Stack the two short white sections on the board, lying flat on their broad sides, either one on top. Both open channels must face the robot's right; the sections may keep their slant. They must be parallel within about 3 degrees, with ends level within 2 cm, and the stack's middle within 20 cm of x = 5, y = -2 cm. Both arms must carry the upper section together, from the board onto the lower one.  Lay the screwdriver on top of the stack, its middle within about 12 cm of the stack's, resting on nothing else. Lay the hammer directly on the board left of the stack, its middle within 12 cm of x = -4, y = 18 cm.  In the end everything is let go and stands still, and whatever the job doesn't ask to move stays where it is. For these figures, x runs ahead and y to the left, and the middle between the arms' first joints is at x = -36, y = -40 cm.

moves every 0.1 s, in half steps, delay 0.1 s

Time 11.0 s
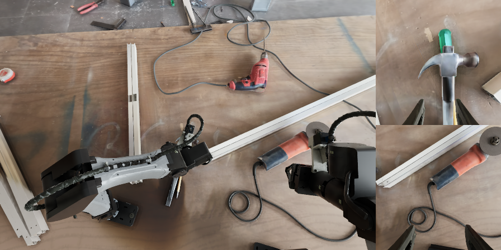C566 R575641277502589545599504489063 L492690308499584554595517475041

L518502491495502497500
L516500492
L514500492
L514500492
L515500494
L513500495
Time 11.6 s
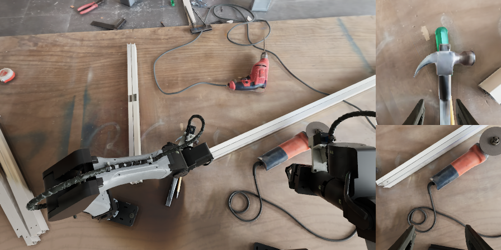C566 R575641277502589545599504489062 L493690307500585553595516474041

L507502496
hold
hold
hold
hold
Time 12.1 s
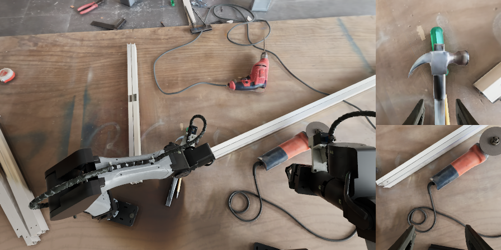C566 R575641277502589545599504489062 L495690306501586552595514474041

L500514506499500502493
L501526512499500502493
L500534515497500503495
L502524514
L500520516
L500518515
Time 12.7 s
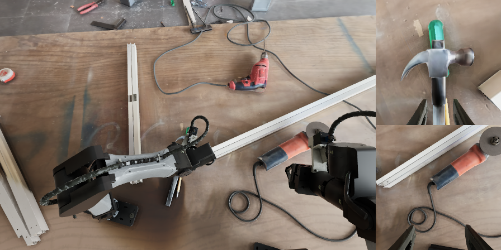C566 R575641277502589545599504489062 L495694307499587550595516474034

L499522513500504500500
L495524512
L492526510
L490528511499502502500
L490522509
